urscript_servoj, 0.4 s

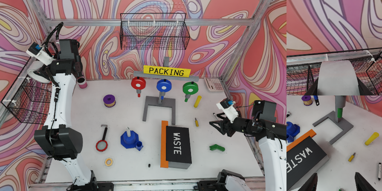R joints -19 54 59 -62 -42 -46, 237 -266 255, 60 50 -63, 64 -77 -1, 57. L joints 4 104 120 -53 -69 -42, 398 489 430, 22 95 -21, 97 -20 12, 47. Camera -114 67 872, 63 -1 -78, -2 -100 0
servoj([-0.3329, 0.9385, 1.0226, -1.0803, -0.7342, -0.7956]) # right
rq_move(104) # right
servoj([0.0637, 1.8136, 2.0914, -0.9266, -1.2067, -0.7375]) # left
rq_move(130) # left

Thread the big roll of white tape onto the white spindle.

rq_move(103) # right
servoj([-0.0022, 1.7712, 2.0920, -0.9726, -1.2601, -0.7677]) # left
rq_move(247) # left
